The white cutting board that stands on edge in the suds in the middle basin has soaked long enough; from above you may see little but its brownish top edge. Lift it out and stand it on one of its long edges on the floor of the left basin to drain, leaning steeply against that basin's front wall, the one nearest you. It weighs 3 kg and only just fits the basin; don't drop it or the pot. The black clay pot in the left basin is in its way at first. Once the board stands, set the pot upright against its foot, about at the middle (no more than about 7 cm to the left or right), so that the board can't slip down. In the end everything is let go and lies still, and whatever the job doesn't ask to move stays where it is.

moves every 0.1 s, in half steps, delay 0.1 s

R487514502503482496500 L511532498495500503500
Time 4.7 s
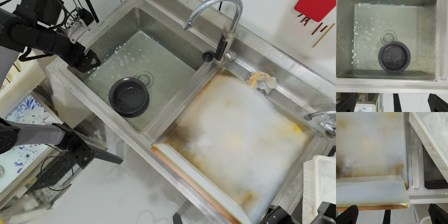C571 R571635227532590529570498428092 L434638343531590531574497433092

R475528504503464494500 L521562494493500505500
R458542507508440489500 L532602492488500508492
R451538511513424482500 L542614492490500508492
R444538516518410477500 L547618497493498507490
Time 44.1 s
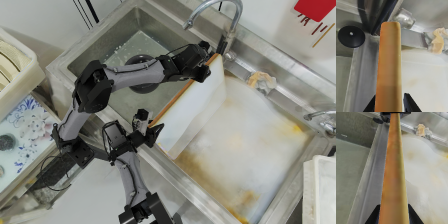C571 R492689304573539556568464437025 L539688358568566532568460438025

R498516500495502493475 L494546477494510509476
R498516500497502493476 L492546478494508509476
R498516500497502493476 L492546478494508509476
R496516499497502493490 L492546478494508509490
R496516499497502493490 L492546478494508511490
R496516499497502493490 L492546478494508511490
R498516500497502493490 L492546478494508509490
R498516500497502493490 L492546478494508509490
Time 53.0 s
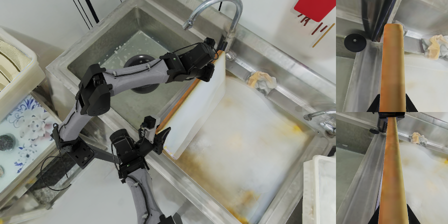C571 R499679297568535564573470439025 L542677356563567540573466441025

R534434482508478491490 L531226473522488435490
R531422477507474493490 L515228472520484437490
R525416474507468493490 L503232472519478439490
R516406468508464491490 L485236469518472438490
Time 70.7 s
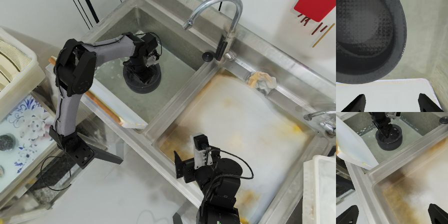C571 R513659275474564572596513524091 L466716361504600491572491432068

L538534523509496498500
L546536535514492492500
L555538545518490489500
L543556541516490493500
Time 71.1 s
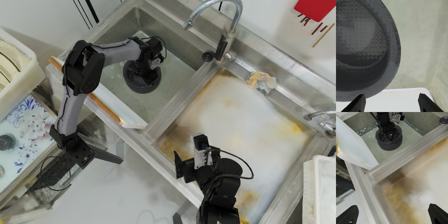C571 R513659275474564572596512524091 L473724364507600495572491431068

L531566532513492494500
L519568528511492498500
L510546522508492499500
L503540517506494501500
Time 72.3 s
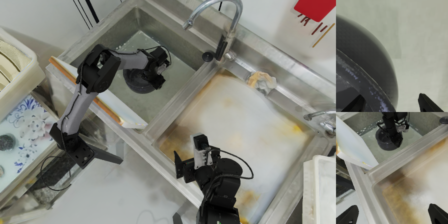C571 R513659275474564572596512524091 L479742369514599501572491431068

L484530497499494506500
L484522497499494506480
L482516497499494508480
L483514495499494508490
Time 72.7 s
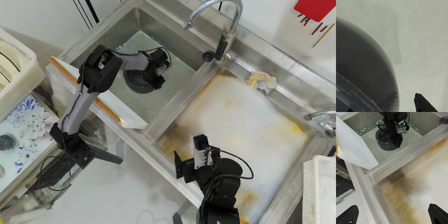C571 R513659275474564572596512524091 L480744370514599502572491431049

L481514494499494508500
L481514494497494508500
L481514492497494508500
L481514492497494508484
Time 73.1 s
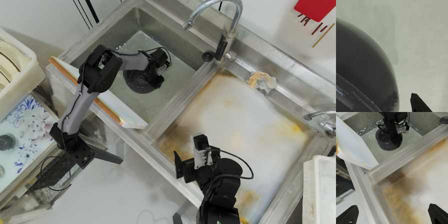C571 R513659275474564572596512524091 L480744370514599502572491431045

L481514494498494510484
L479514494498494510492
L481514494499494508500
L481514492497494508500
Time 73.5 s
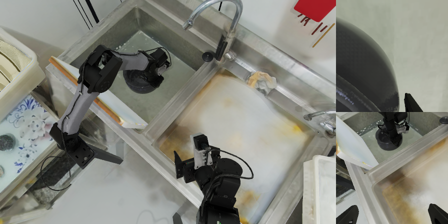C571 R513659275474564572596512524091 L480744370514599502572491431033

L481514492497494508500
L481514492497494508467
L481514492496494509467
L481514490496494509477
L479514492498494510477
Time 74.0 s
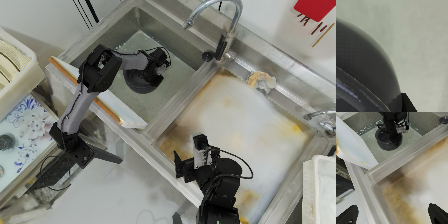C571 R513659275474564572596512524091 L480744370515599502572490431024

L481514494498494510477
L481512492498494510490
L479514492498494510490
L479514492498494510490
L479514492498494510490
L479514492498494510490
L479514492498494510490
L479514492498496510490
L481512492498496510490
L494464513506494503490
L506416536511494494490
L508378544518494493490
L511340551524494490490
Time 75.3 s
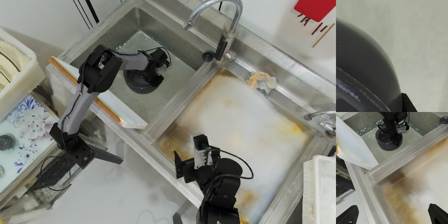C571 R513659275474564572596512524091 L480744369515599500572489432024

L492352531523494494490
L474364520525494496490
L460392507525492496490
L457422502525492498490
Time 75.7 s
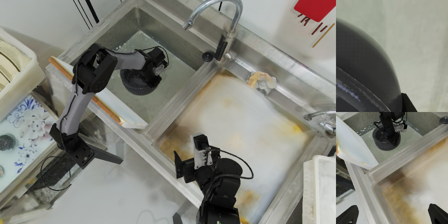C571 R513659275474564572596512524091 L473738361513599497573488433024

L460442507525492498490
L468446517527492497490
L477448526527492497490
L482452531527494499490
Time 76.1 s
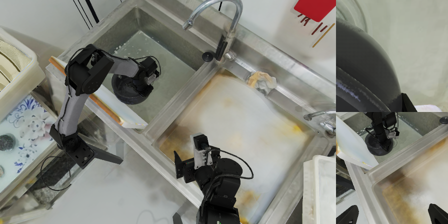C571 R513659275474564572596512524091 L466742354512599496573488433024

L484464532522494500490
L482476531520492504490
L470482517512492510490
L458490505505492515490
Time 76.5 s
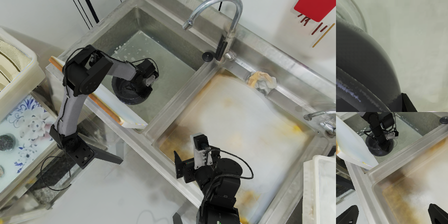C571 R513659275474564572596512524091 L466744354515599499572488432024

L457492500503492517490
L456494496501492518490
L453498489497492518490
L450504485494492519490
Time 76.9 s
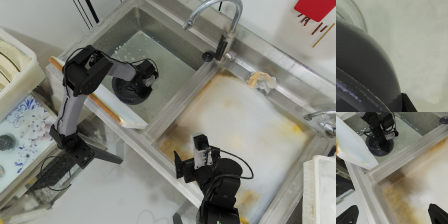C571 R513659275474564572596512524091 L466744354515599500572489432024

L444514471488492520490
L439524458484492521490
L441522459484492521490
L440522460484492521490
L440522460483492523490
L440522460483492523490
L440522460483492523490
L440522460483492523490
L440522460483492523490
L440522460484492521490
L442520461484492521540
L444520461484492521540
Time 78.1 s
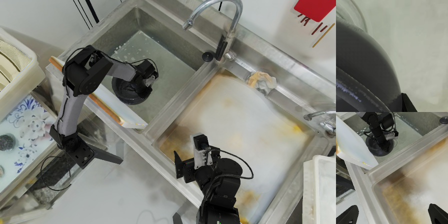C571 R513659275474564572596512524091 L465745353515599500573489432032

L449516466486492520532
L500500500500500500500
hold
hold
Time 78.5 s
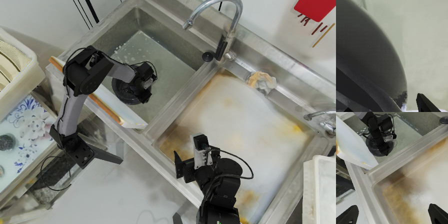C571 R513659275474564572596512524091 L463746351511599497574490433063

hold
L498466500502500500500
L498434500504500499500
L498384500509500498500
L503340507513500494500
L514304525521500488500
L515294529523500486500
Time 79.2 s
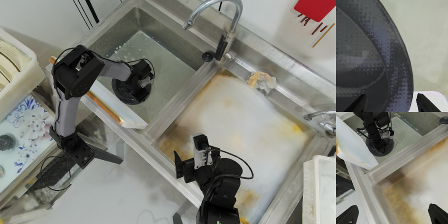C571 R513659275474564572596512524091 L460731350511599500574492434063

L505302527523500488500
L501306529523500488500
L502320533523502488500
L502332531523502488500
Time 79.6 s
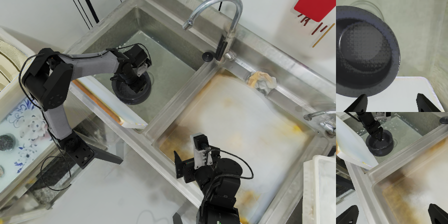C571 R513659275474564572596512524091 L461706352514599508574495433063

L499362528518502489500
L498384524516504491500
L500412520514504490500
L505428519514504490500
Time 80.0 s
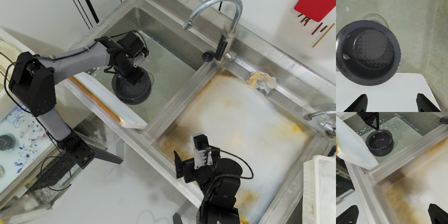C571 R513659275474564572596512524091 L459695354515598511575496434063

L509434520516504489500
L512436523516504489500
L514434525517504487500
L514434525517504487500
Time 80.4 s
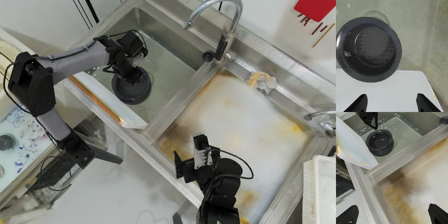C571 R513659275474564572596512524091 L458695353513599510575497434063

L516434525517506485500
L518434526519506485500
L517434528519504485500
L518434526519504485500
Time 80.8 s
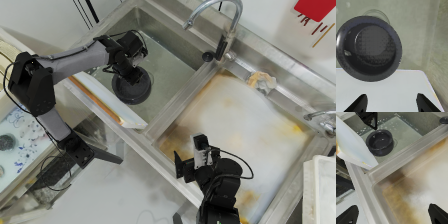C571 R513659275474564572596512524091 L458695353513599510575497434063

L518434526519504485500
L518434526517504485500
L518434526517504485500
L518436526517504485500
L518436526517504485500
L518436526517504485500
L518436526517504485500
L518436526517504485500
L516442523517504487500
L514460515512504490500
L507486507505502497500
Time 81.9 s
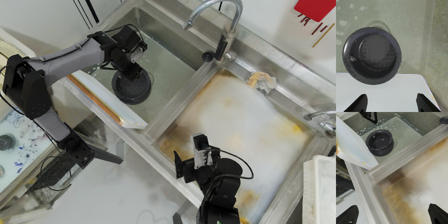C571 R513659275474564572596512524091 L460687356519597517574497433063

L504500503
L504502503
L504500503
L504502503
L504502503
L504502503
L504502503
L504500503
L504502503
L504502503
L504502503
L504502503
L502504502
L502506500
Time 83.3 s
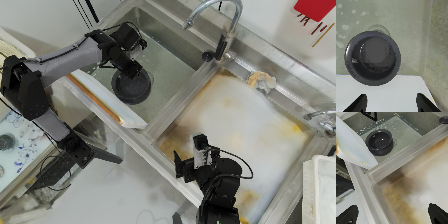C571 R513659275474564572596512524091 L460686356519597518574497433063

done
